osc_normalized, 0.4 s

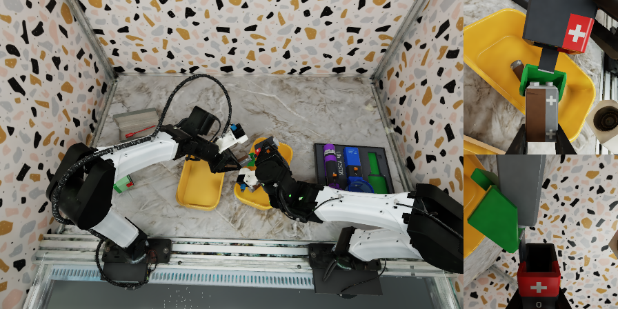R 269 -82 180, 96 9 -27, 17 56 81, 27. L 243 13 123, -2 -74 -67, -88 -30 36, 26. Camera -136 0 842, 50 3 -87, 3 -100 -2

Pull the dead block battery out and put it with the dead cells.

[-0.035, 0.068, -0.050, -0.010, 0.045, 0.097, 0.72, -0.009, 0.032, 0.055, -0.166, -0.142, -0.056, 0.74]
